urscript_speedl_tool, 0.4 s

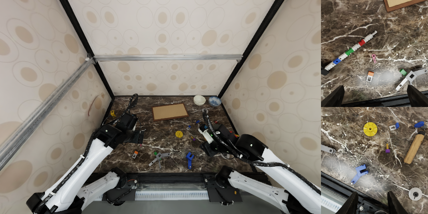R 253 598 209, -20 91 36, 88 1 47, 42. L -156 587 260, 8 91 40, 99 -2 -14, 95. Camera 799, 0 77 63, 100 0 0

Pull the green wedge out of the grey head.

speedl(in_tool([0.022, -0.075, 0.069, 0.30, 0.06, -0.61]), a=5) # right
rq_move(143) # right
speedl(in_tool([-0.001, 0.001, 0.001, 0.00, -0.01, 0.00]), a=5) # left
rq_move(0) # left
